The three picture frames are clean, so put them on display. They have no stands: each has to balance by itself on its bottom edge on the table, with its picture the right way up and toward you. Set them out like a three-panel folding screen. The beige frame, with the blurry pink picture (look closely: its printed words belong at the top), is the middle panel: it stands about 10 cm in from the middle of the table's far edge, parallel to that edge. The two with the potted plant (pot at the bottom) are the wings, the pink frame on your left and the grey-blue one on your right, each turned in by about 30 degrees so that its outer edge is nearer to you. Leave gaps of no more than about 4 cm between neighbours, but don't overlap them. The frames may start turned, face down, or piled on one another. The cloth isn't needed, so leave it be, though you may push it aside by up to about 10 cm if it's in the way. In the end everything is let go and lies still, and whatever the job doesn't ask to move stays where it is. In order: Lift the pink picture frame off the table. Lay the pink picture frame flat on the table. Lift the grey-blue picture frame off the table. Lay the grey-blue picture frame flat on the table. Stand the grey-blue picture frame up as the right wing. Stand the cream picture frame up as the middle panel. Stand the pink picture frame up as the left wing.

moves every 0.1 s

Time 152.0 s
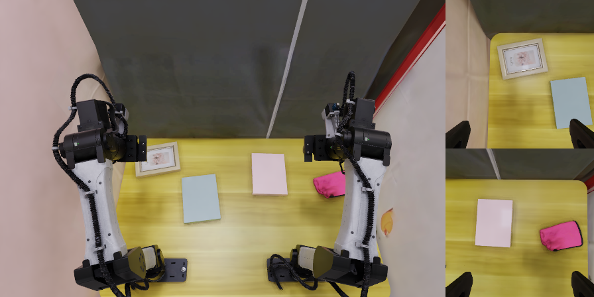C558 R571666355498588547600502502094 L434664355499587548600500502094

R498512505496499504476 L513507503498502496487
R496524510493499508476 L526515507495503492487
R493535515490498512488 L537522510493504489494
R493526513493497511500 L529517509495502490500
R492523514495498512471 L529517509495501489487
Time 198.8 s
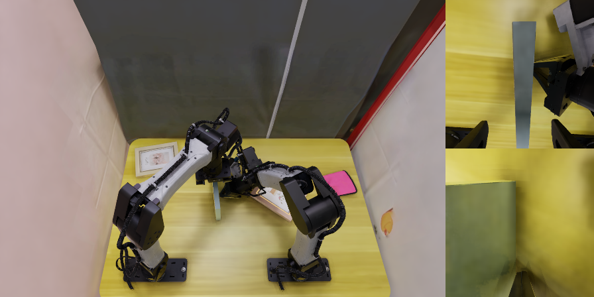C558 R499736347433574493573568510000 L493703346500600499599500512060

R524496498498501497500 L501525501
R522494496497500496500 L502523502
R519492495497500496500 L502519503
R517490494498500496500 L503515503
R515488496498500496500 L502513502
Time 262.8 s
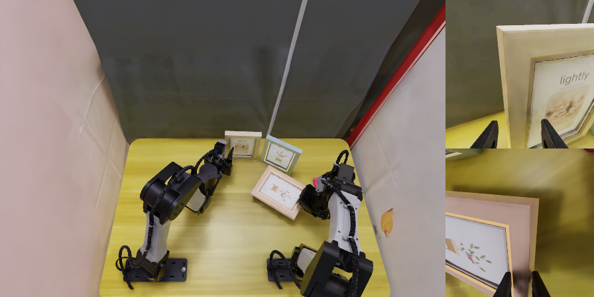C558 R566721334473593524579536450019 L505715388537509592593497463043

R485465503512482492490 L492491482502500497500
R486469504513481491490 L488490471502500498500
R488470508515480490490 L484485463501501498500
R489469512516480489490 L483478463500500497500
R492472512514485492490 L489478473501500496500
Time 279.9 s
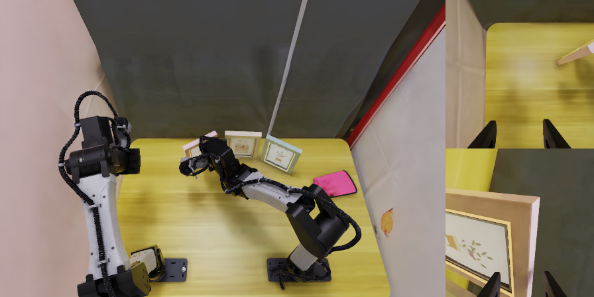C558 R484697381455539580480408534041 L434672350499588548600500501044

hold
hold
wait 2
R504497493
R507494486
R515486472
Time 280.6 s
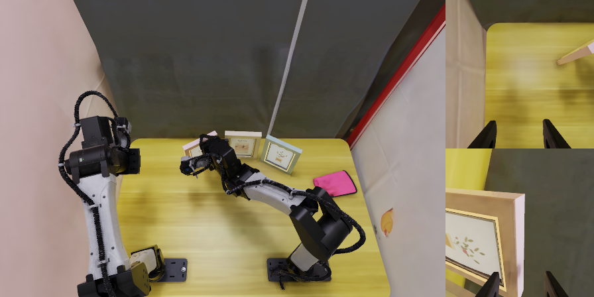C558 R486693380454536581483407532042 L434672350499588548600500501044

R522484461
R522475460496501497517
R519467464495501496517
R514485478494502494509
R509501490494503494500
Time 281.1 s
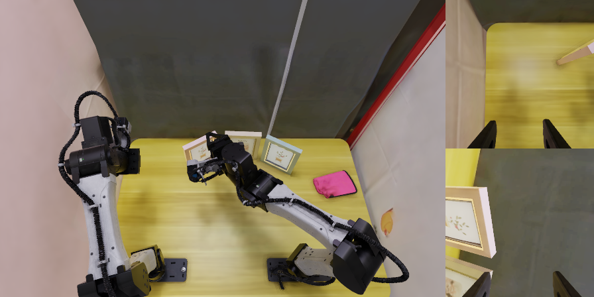C558 R492674368451532581485405528059 L434672350499588548600500501044

R504517496494503494500
R502522498494503494500
R501517499496503496500
R501515500496503497500
R500514500497503497500
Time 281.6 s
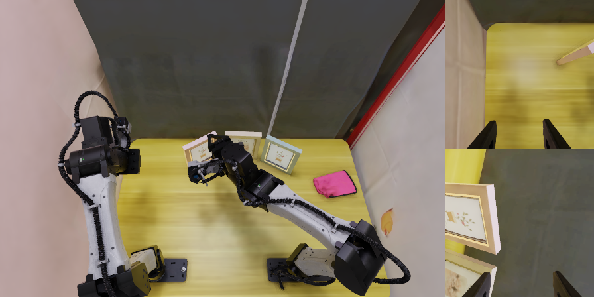C558 R493676367452536580482407531059 L434672350499588548600500501044

R500514500497503497500
R500513500497502497500
R500513500497502497500
R500513500497502497500
R500513500497502497500
R500513501497502498500
R499512501497502498500
R499512501497502498500
R499512501497502498500
R500512501497502498500
R499512501497502498500
R499512501498502497500
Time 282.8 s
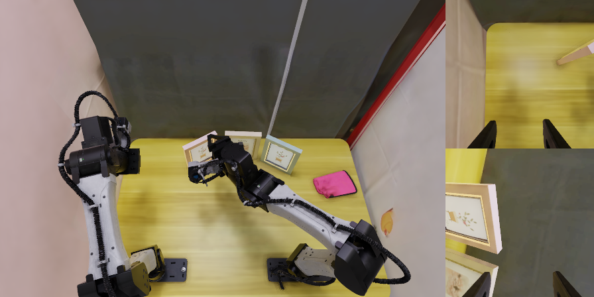C558 R493676367453536580482407531059 L434672350499588548600500501044

R499512501498502497500
R499512501498502497500
R499512501498502497500
R499512501498502497500
R499512501498502497500
R499512501497502498500
R499512501497501498500
R499512501497501498500
R499512500498501497500
R499512500498501497500
R499512501498501497500
R499512501498501497500
R499512501498501497500
R499512501498501497500
R499512501498501497500
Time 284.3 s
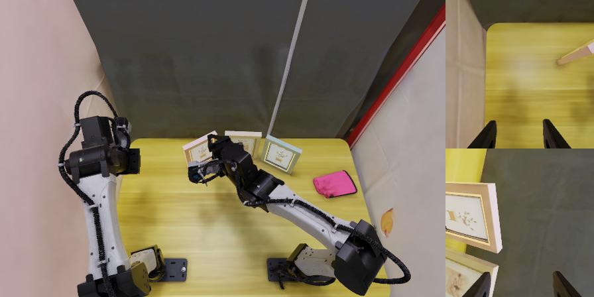C558 R493677367453536581482407532059 L434672350499588548600500501044

R499511501498501498500
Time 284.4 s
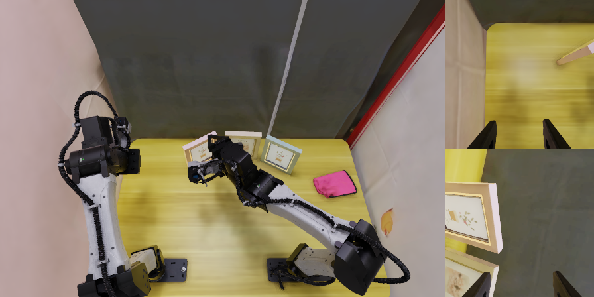C558 R493677367453536581482407532059 L434672350499588548600500501044

done
